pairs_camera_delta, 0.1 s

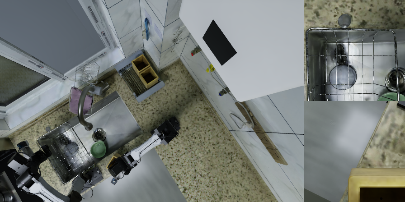R -187 420 1332, -26 52 81, -86 -51 5, 40. L -614 273 1185, -24 -30 92, 85 -52 5, 95. Camera 1510, 0 -11 -99

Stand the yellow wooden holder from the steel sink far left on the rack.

R: position x=+2 y=+1 z=+15 rotation rx=+0.6 ry=+0.9 rz=+0.3 grip=+1 | L: position x=+0 y=+0 z=+0
